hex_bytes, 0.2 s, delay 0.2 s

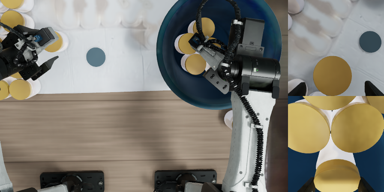R 230 732 -60, 12 99 -5, 64 -4 77, 53. L -228 744 -2, 46 83 30, 54 1 -84, 75. Camera 855, 3 98 -18, 100 -3 0

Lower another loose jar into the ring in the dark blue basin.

81B8068428037FB7F88C97E27FD84780080080034D
